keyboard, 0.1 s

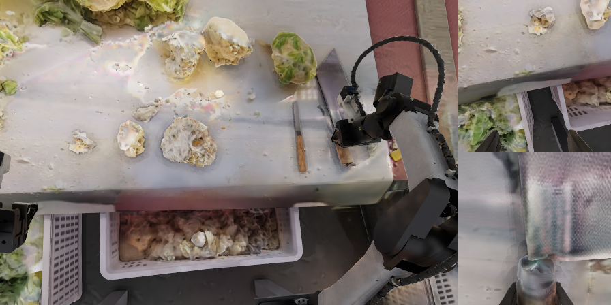R 407 743 234, -4 100 9, 99 3 16, 30. L -276 578 37, 6 92 39, 99 -1 -12, 57. Camera 771, 14 96 24, 99 -15 0

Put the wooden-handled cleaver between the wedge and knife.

R> x30
